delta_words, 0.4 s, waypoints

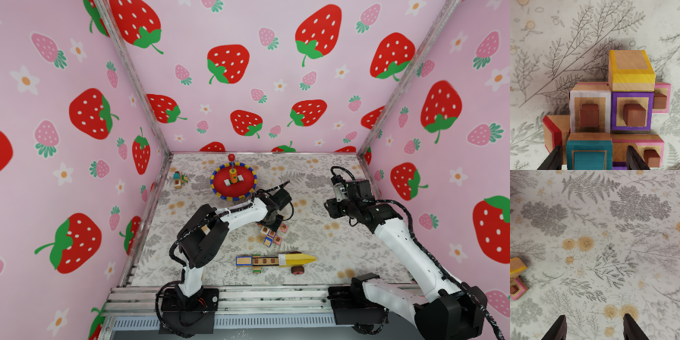R 312 715 416, -17 78 60, 96 0 28, 43. L 76 840 391, 12 97 22, 87 0 -49, 49. Camera 904, 1 78 63, 100 -2 0

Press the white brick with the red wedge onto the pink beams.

R right 0 open 1 L left 1 away 1 tipaway 0 close 42
